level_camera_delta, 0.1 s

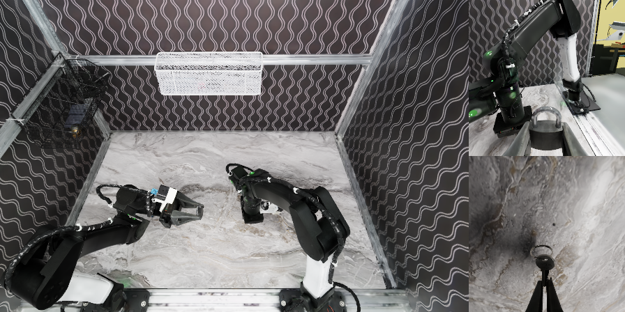R 57 849 388, 1 100 -1, 12 -1 -99, 5. L -109 646 317, 98 -6 -18, -17 6 -98, 32. Camera 892, 0 78 63, 100 0 0

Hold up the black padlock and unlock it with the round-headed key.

R490512500501496500495 L500500500500500500468
